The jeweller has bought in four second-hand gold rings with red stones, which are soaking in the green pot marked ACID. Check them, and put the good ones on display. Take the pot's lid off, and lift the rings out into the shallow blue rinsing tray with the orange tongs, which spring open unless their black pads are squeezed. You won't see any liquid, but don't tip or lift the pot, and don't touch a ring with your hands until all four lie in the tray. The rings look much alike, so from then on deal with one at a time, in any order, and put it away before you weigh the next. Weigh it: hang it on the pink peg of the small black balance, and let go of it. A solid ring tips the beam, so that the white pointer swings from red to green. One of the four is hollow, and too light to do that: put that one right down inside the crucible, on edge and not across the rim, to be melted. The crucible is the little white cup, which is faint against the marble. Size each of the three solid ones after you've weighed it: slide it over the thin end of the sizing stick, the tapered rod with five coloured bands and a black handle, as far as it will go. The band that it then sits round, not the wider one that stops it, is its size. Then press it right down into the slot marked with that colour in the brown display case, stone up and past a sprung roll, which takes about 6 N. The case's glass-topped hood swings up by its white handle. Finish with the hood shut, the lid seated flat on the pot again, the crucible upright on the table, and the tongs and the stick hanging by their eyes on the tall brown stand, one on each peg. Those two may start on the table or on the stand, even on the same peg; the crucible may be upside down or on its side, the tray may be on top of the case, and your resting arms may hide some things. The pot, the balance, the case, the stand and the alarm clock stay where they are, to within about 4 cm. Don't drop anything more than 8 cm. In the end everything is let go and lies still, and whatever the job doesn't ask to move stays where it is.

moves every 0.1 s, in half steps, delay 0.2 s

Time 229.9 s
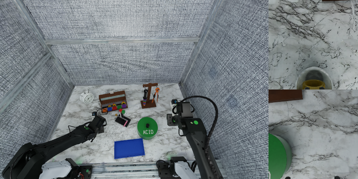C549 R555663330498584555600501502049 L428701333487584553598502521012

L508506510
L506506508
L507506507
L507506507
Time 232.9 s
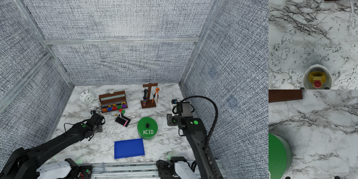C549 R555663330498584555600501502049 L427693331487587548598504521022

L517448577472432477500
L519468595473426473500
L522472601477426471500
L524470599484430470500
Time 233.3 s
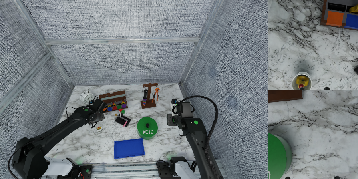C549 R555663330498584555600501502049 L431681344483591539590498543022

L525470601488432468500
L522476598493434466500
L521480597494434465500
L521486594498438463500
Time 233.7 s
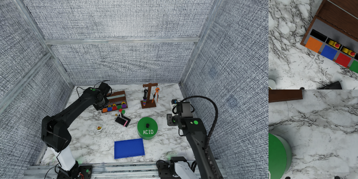C549 R555663330498584555600501502049 L435676365486594530571489570022

L522488592502442462500
L519498587505452464500
L517506585509462466500
L507532555503478479500
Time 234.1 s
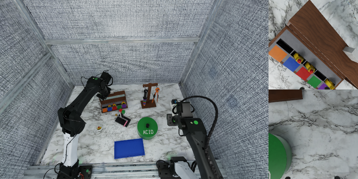C549 R555663330498584555600501502049 L439673384494595531546475585022

L499550531498490490500
L498538514496496496500
L501524511
L502510510500496494500
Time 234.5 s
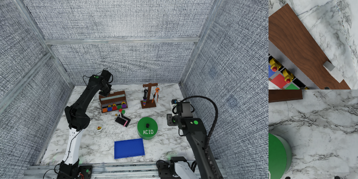C549 R555663330498584555600501502049 L440678393498594533535470589022

L502500510503496494500
L500500508503496494500
L500500508503496494500
L499502504
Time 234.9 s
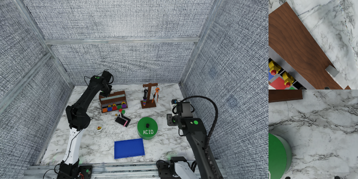C549 R555663330498584555600501502049 L440680393498595532535470589022

L499502501
hold
L501494501
L500494500
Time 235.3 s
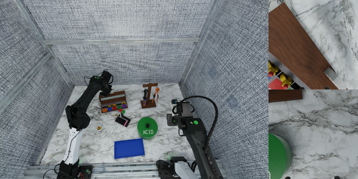C549 R555663330498584555600501502049 L440681394500595533533469589022

L500494500
L500494500
L500494500
L500494500
L500494500
L500494500
L500494500
L500494500
L500496500
L500494500
L500496500
L500496500
L500496500
L500496500
L500496500500500500540
L500496500500500500540
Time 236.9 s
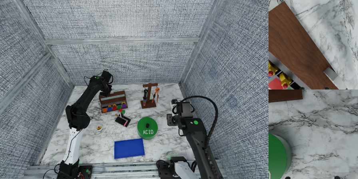C549 R555663330498584555600501502049 L440681394500595532532469589022

L500496500500500500540
L500500497499500501529
L498504496499500501520
L500504497499500501506
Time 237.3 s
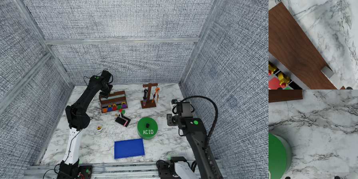C549 R555663330498584555600501502049 L440680395500594534532468589077

hold
L499504499
hold
hold
L499504499
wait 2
L500514508500500500500
L502524518503500500500
L503538524
L503550527
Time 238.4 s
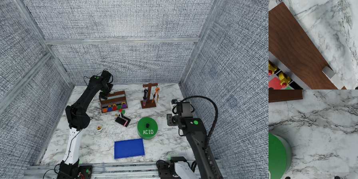C549 R555663330498584555600501502049 L440680395500594533532468589089

L500556527
L499558528
L497564524
L494568522497500503500
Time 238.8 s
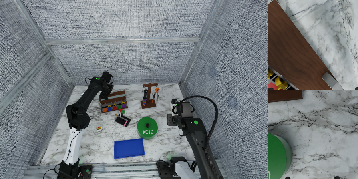C549 R555663330498584555600501502049 L441684396500594534532468589089

L494556519
L497536519
L497526516
L498520511
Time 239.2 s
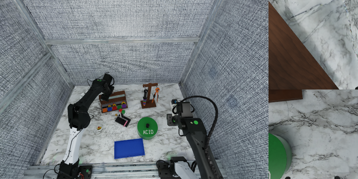C549 R555663330498584555600501502049 L440690397500594533532469589089

L498520511
L496520513
L498518511
L497512506
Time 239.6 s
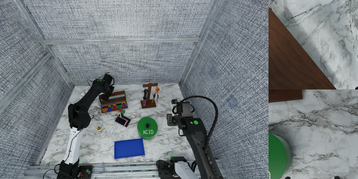C549 R555663330498584555600501502049 L440691398499594533532469589089

L497504503
L499496501
L499496501
hold
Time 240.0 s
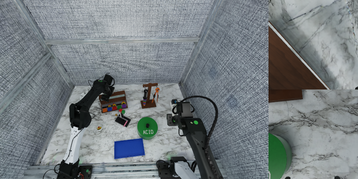C549 R555663330498584555600501502049 L440693399499595533533470589089

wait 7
L505492491503498497500
L508486483504498496500
L510480468
L513466455
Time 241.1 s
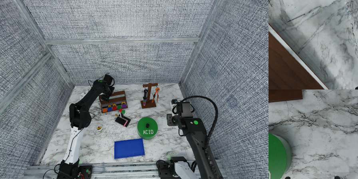C549 R555663330498584555600501502049 L440694399499594533533469589089

L516460447501498499500
L514460445
L515462444504496498500
L517466445508494500500
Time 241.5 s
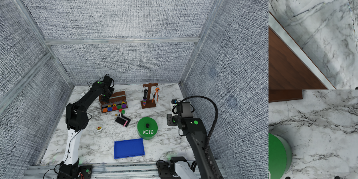C549 R555663330498584555600501502049 L441692395500593535532466588089

L517470442510494498500
L517474445511496499500
L516480447513496498500
L517486448513496498500
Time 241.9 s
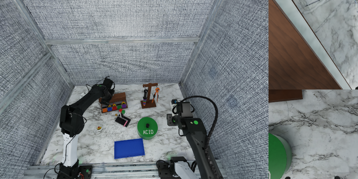C549 R555663330498584555600501502049 L443690387500592538532464588089

L520496445513498498500
L521504446511498499500
L523510448510498498500
L524514452510498498500
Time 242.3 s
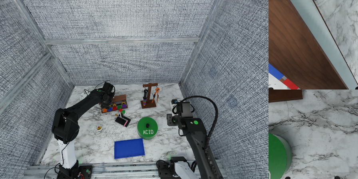C549 R555663330498584555600501502049 L444689380500590544531458586089

L523524456511500497500
L522532461511502497500
L514542464506502500500
L507546466500502500500
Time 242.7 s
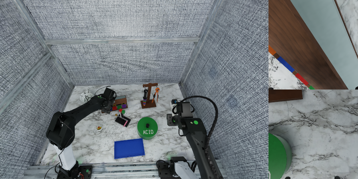C549 R555663330498584555600501502049 L446692373499588548531454583089

L504532477
L503516484
L507502493
L507500493
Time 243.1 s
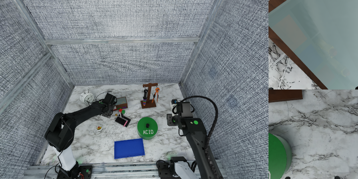C549 R555663330498584555600501502049 L446699369499588548533455583089

L507502493
L507502493
L507500493
L504500493
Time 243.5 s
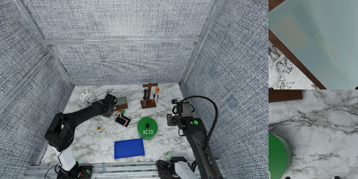C549 R555663330498584555600501502049 L446699369499587549532454583089

L504500493
L503498494
L501498496
hold
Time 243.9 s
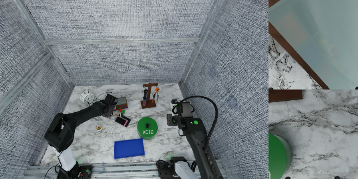C549 R555663330498584555600501502049 L447699369499587549532453583089

hold
hold
hold
hold
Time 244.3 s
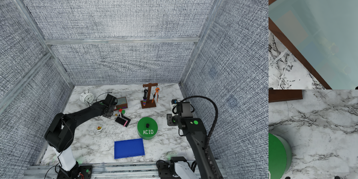C549 R555663330498584555600501502049 L447699368499587549532454583090

hold
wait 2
L495486490497498503500
L492472479493498505500
L492446464493500505500
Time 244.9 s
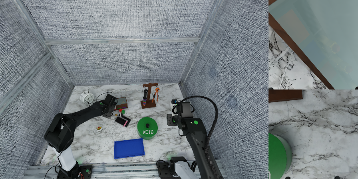C549 R555663330498584555600501502049 L447699368500587548532454583090

L496424456496502504500
L502408450499522510500
L499404448498542517500
L470422441495578530500
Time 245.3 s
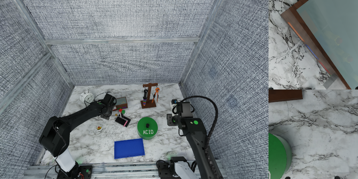C549 R555663330498584555600501502049 L446692362499589546534458584090

L446440435491606540500
L414456422491618549500
L385470413492620554500
L375476406496616555500
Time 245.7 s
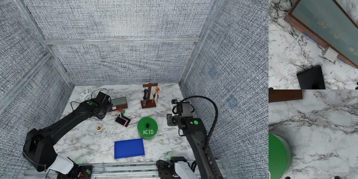C549 R555663330498584555600501502049 L442677353505589546564462567090

L375472409502612555500
L378472412509598556500
L382472418513586555500
L399476433514550542500
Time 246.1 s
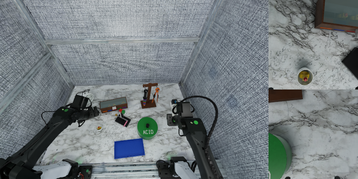C549 R555663330498584555600501502049 L420669339505589545594481527090

L412478451516520527500
L451492477508508515500
L479502497500506508500
L498508509497508506500
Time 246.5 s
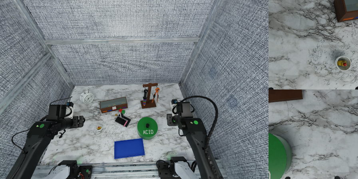C549 R555663330498584555600501502049 L403663327498585553600497508090

L499508513497506503500
L499506513
L499506513
L501502511
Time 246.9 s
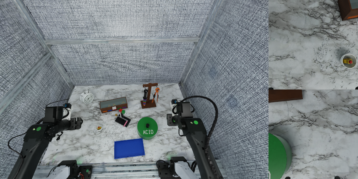C549 R555663330498584555600501502049 L401663326497585553600500506090

L501500511
L500496508
L500496508
L500496506
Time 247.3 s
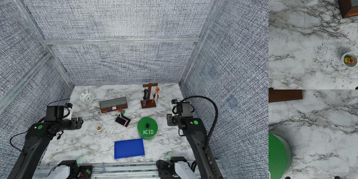C549 R555663330498584555600501502049 L402664326497586552600500505090

L499498504
L500498503
hold
hold
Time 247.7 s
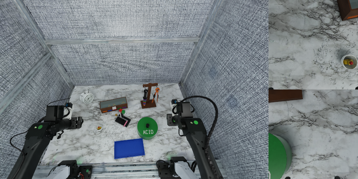C549 R555663330498584555600501502049 L402664327497585553600500505090

hold
hold
hold
hold
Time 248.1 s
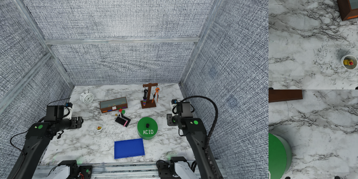C549 R555663330498584555600501502049 L402664327497585553600500505090

hold
hold
hold
hold
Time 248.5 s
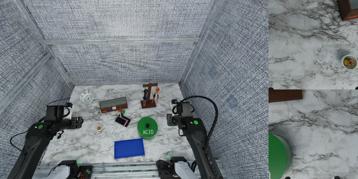C549 R555663330498584555600501502049 L402664327497585553600500505090

hold
hold
hold
hold
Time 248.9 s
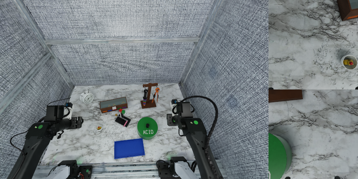C549 R555663330498584555600501502049 L402664327497585553600500505090

done
